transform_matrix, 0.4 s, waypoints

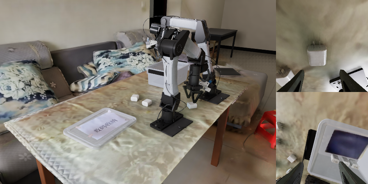R 358 -130 215, 12 15 -98, 40 -91 -9, 72. L -5 15 61, -2 5 -100, -85 53 5, 71. Camera -533 988 553, 64 -66 -39, -71 -70 0
right matrix: 0.909 0.400 0.117 0.358 0.382 -0.912 0.151 -0.130 0.167 -0.092 -0.982 0.215; gripper: 0.072
left matrix: -0.528 -0.849 -0.024 -0.005 -0.848 0.527 0.053 0.015 -0.032 0.048 -0.998 0.061; gripper: 0.071

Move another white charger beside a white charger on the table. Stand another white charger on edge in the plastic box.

right matrix: 0.795 0.574 0.198 0.355 0.497 -0.803 0.329 -0.065 0.348 -0.164 -0.923 0.218
left matrix: -0.527 -0.850 0.009 0.000 -0.849 0.527 0.036 0.013 -0.036 0.011 -0.999 0.057; gripper: 0.072
